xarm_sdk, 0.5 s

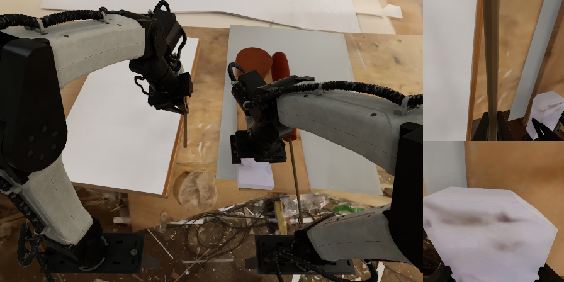R 211 -125 47, 1 1 -100, 5 -100 -1, 74. L 330 49 87, 0 -33 -94, 6 -94 33, 9. Camera -37 -11 597, 48 -2 -88, 1 -100 2
right.set_servo_cartesian([211.0, -125.5, 47.4, -179.3, -0.3, 2.8])
right.set_gripper_position(672)
left.set_servo_cartesian([330.3, 49.2, 86.8, 160.6, 1.1, 3.1])
left.set_gripper_position(80)

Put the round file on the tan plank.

right.set_servo_cartesian([208.7, -126.1, 40.6, -179.4, 0.3, 2.5])
right.set_gripper_position(305)
left.set_servo_cartesian([330.4, 49.1, 86.5, 160.6, 1.1, 3.1])
left.set_gripper_position(0)
